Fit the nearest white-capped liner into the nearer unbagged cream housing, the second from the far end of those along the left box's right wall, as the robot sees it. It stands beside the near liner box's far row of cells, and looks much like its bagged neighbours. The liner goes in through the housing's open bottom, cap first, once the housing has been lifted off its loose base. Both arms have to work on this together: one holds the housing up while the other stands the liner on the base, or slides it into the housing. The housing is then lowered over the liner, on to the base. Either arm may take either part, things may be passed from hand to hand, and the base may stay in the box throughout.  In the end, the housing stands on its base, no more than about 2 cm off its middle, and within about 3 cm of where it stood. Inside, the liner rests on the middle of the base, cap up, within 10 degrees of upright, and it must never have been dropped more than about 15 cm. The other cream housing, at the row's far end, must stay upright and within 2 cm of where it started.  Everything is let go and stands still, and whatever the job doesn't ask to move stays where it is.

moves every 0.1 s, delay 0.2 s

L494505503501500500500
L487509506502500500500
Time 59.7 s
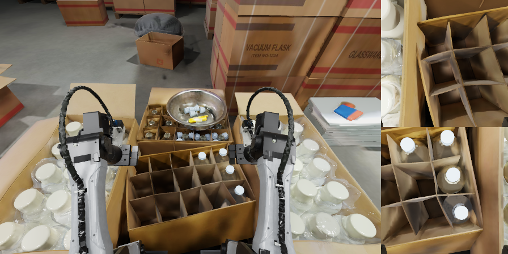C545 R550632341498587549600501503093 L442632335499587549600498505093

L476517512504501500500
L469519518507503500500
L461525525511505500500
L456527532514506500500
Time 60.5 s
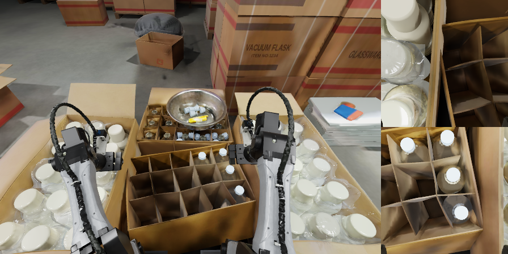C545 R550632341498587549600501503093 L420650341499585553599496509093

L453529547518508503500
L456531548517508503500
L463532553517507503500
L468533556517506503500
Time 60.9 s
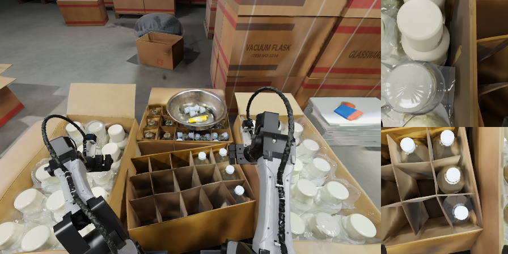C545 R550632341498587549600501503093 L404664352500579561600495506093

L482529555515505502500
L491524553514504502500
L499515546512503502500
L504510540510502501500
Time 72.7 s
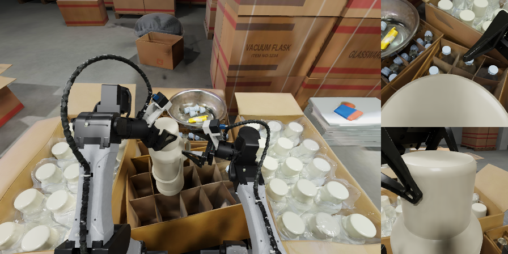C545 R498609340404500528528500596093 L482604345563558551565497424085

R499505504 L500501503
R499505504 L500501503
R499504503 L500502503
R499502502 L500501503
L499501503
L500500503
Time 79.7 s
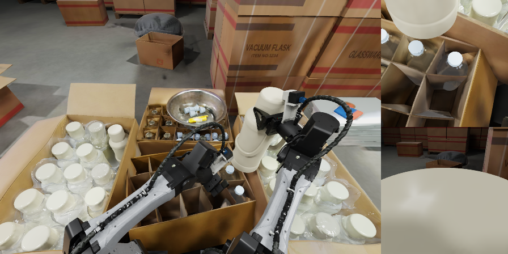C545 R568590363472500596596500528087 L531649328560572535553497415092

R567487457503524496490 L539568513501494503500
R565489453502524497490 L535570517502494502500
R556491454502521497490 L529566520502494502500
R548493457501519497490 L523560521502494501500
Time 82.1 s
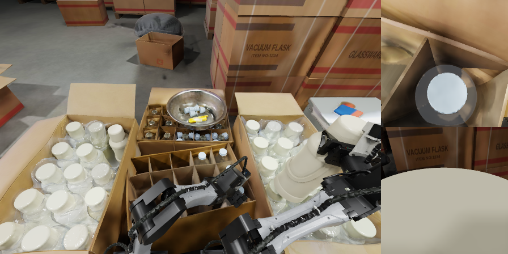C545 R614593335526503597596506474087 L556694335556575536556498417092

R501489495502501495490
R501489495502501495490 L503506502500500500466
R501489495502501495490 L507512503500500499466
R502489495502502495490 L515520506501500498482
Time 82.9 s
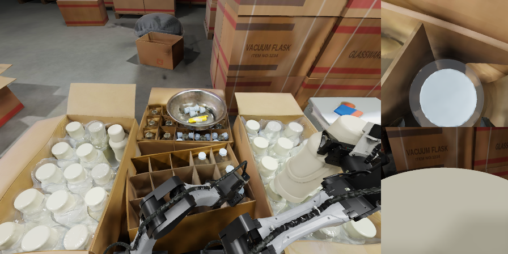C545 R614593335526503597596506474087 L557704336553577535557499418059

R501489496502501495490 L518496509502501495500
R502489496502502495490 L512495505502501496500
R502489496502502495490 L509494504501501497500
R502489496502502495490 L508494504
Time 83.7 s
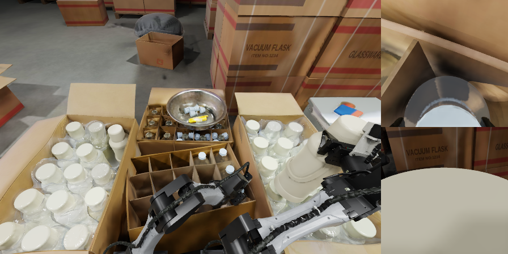C545 R614593335526503596596506474087 L562707339555574537557499418059

R501490496501501495490 L506494503
R501490496501501496490 L506494503
R501490496501501496490 L506494503
R501490497501501496490 L506494503
R501490497501501496490 L506494503
R501490497501501496490 L505495502
R500490497501501495490 L503497501
R500490497501501495490 L502499500
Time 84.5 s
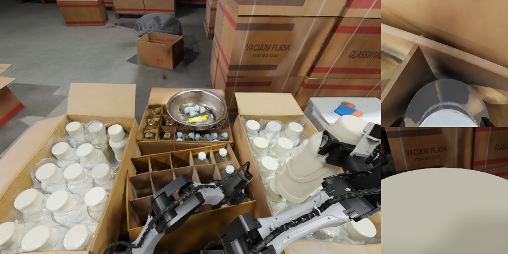C545 R614593334526503596596505473087 L563706340556574538557499418059

R500490497501501496490
R500490497501501496490
R500490497501501496490
R500490497501501496490
R500490497501501496490 L501500500500500500460
R500491498501501496490 L501500500500500500460
R499494499501500497490 L500500501500500500460
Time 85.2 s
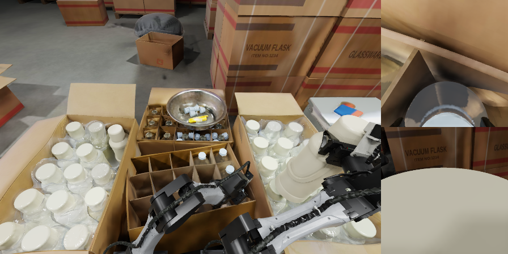C545 R614592334527503596596505473087 L564705340556573538557499418050

R499496500 L500500501500500500461
R499497500 L500500501501500500461
R499498499 L500500501500500500461
R499498499 L511475508505500492490
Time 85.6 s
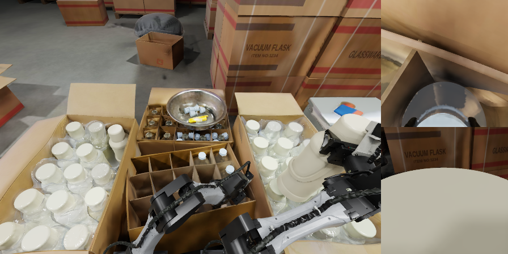C545 R614591334527502596596503473087 L564705340557573537556499417040

R499498500 L522450514509499485490
R499498500 L521439513509499485490
R499498500 L519429513509500486490
R499498500 L518407512509500486490
R499498500 L517386511510500485490
R499498500 L515363510510499484490
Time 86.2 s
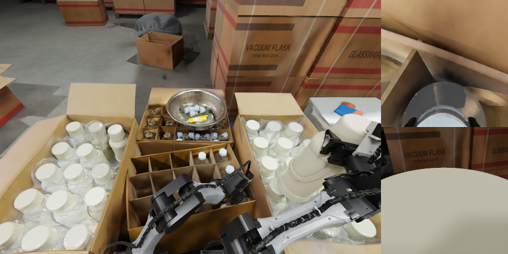C545 R614591334527502596596503473087 L564705340556574537556499417040

R499498500 L512349509510499484490
L509346507510499484490
L506348504510500485490
L504350502510500484490
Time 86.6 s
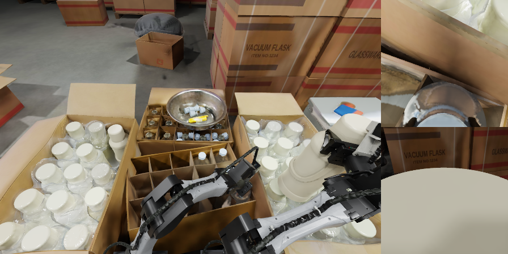C545 R614591334527501596596503473087 L566683341555575537556499417040

L501350500510500484490
L497350497510500482490
L493355495511500482490
L484369489512500479490
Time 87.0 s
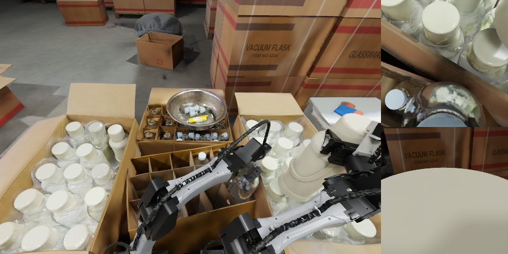C545 R614590334527501596596502473087 L566657342555575537557499418040

L475382484513500478490
L464389480514500476490
L453377477516500473490
L435374488519500472490
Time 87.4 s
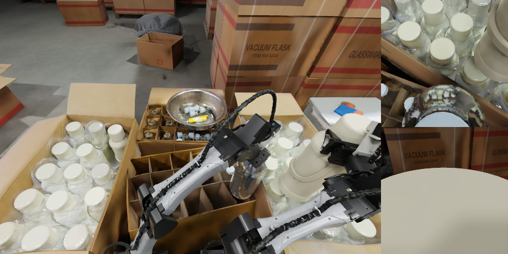C545 R614590334527501596596502473087 L563625340561567541556499417040

L423375502521499472490
L421404517518498479490
L427437526515498488490
L446466521510500495490
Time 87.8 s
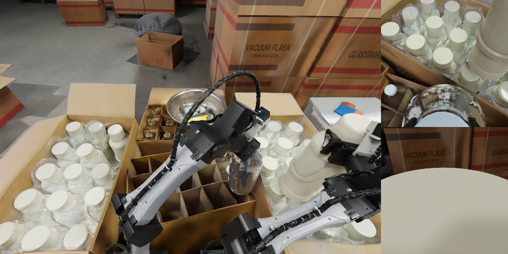C545 R614590334527501596596502473087 L547606337569557544556496418040

L462481511506503498490
L476484499504505497490
L486484493503507496490
L495477492505506493490
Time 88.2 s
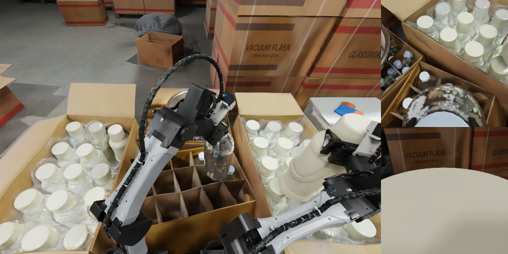C545 R614590334527501596596502473087 L527604347562559551564500423040

L499471493508505491490
L501467497510504490490
L502465499511503489490
L502464500512503489490
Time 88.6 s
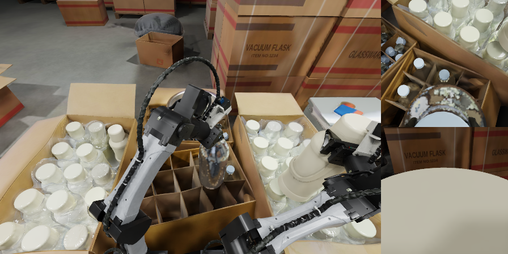C545 R614590334527501596596502473087 L524609345561566544561496421040

L502464500512502489490
L502464500512502489490
L502464500512502489490
L502463500512502489490
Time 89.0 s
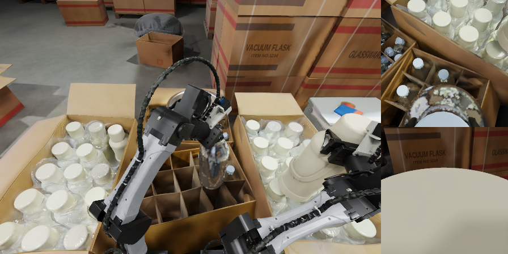C545 R614590334527501596596502473087 L524609345561566543561496421040

L501462500512502489490
L501462500512502489490
L501462500512502489490
L501462500512502489490
L502462500512502489490
L502463500512502489490
L502464499512502490490
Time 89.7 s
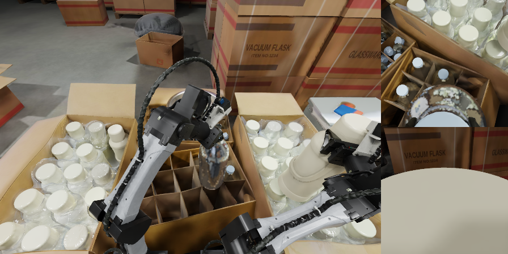C545 R614590334527501596596502473087 L524609345561566543560496420040

L501465499511501490490
L500466499511501491490
L500466499511501491490
L500466499511501491490
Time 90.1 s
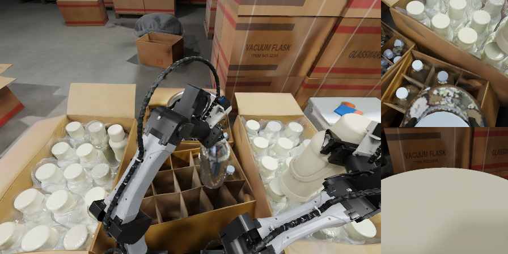C545 R614590334527501596596502473087 L524609345562565543560496420040

L500466499511501491490
L500466498511501491490
L500466499511501491490
L501468499510500491490
L501471499509500492490
L501473500509500493490
L501475500508500493490
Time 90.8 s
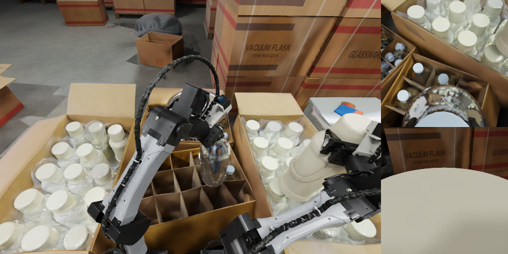C545 R614590334527501596596502473087 L524607345563564544559496420040

L501475500508500493490
L501475500508500493490
L501475500508500493490
L501475500508500493490
L501476500508500493490
L501480500506500494490
L502487501504500496490
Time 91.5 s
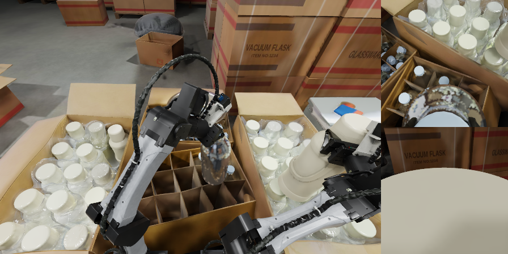C545 R614590334527501596596502473087 L524604345565561546559498419040

L503495502
L503499503
L503500503
L503500503
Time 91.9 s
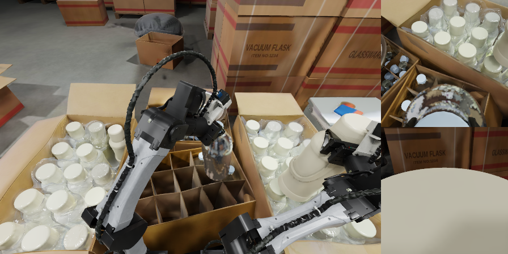C545 R614590334527501596596502473087 L524600344567556548559499419040

L503500503
L503500503
L503500503
L503500503
L503500503
L503500503
L503500503
L502501503
L502501503
L501502502
L501503502
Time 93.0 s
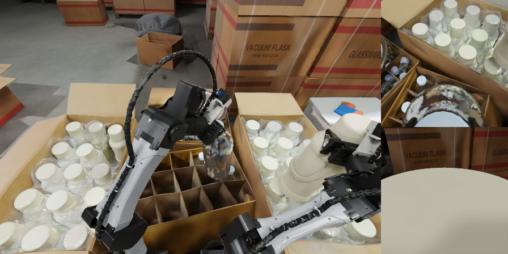C545 R614590334527501596596502473087 L524600345567555549559499419040

L501503502
L492502504499498501490
L482501506499495501490
L464499509499489502490
L449498510499485503490
L431497510498480504490
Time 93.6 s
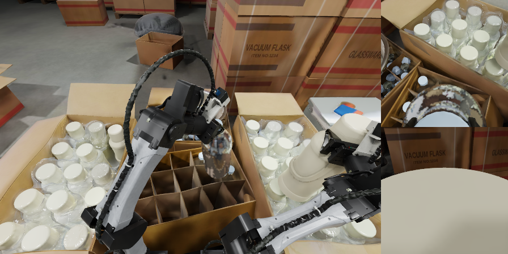C545 R614590334527501596596502473087 L522599346567555550561499421040

L419499509497477505490
L413503510496476505490
L413505510496476505490
L416505508497478504490
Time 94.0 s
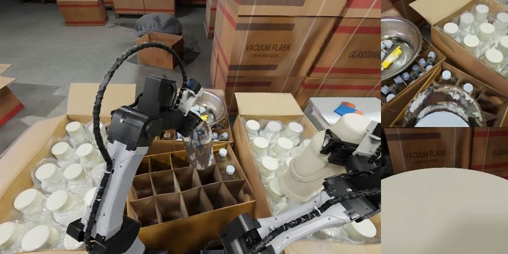C545 R614590334527501596596502473087 L505595350558553562574499432040

L420503506498480503490
L423502505499483501490
L425500505501484500490
L426499505502486500490
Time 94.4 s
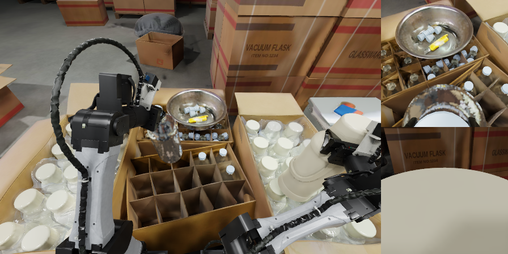C545 R614590334527501596596502473087 L471593355533553578592501461040

L429498506503488500490
L430498508505490500490
L430499512506492500490
L428503517507495500490
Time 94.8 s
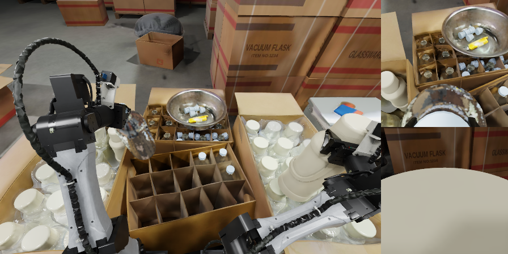C545 R614590334527501596596502473087 L443591354513550585599501485040

L425507521507497500490
L424510520507500499490
L424512518508501498490
L436516518506504497490
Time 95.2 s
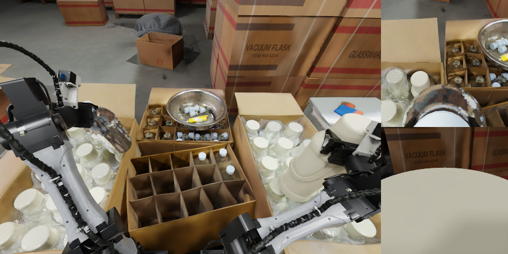C545 R614590334527501596596502473087 L421590354500544590600502499040

L449517519505506497490
L474521520502509498490
L494524520500509498490
L508520517498509498490
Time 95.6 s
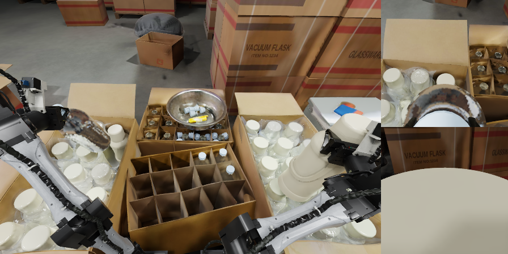C545 R614590334527501596596502473087 L392596358493540591600500507040

L512518516497509497490
L512512511498507497490
L507511508498506497490
L504511505498505497490
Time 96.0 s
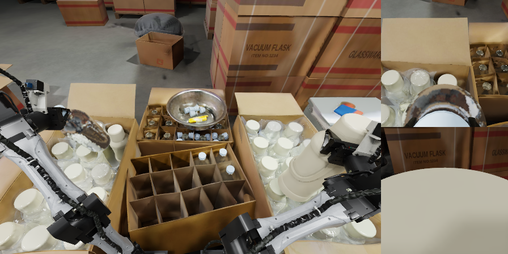C545 R614590334527501596596502473087 L390600362496541591600501504040

L504511504498505497490
L504511504498504497490
L504511504498504497490
L504511504498504496490
L504511504498504496490
L504511504498504496490
L504511504498504496490
L504511504498504496490
L504511504498504497490
L504510504498504497490
L504508502498503497490
L504506501499503498490
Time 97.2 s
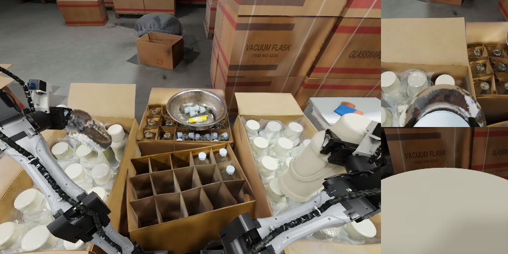C545 R614590334527501596596502473087 L391601363498541591600501502040

L505505500499502498490
L505504500499502498490
L505504500499502498490
L505503500
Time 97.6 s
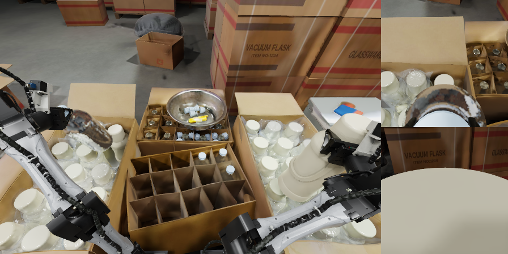C545 R614590334527501596596502473087 L391602363499541591600500501040

L504503500
L504503500
L505503500
L505503500
L505503500
L504503500
L505503500
L506512504496503497490
L507522509493503496490
L506537519489503496490
L505549527485501496490
L503561532482499498490
